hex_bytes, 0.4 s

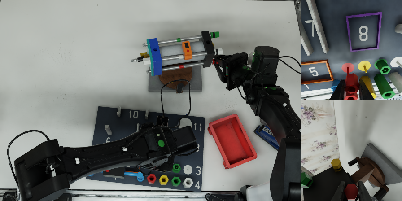R 214 863 444, -48 54 69, 10 81 -57, 19. L 23 931 150, 4 100 1, 98 -4 -20, 20. Camera 990, 1 94 34, 100 -1 0

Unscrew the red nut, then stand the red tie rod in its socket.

800800800800800800FFF8057FF7F57F67FF803FFF
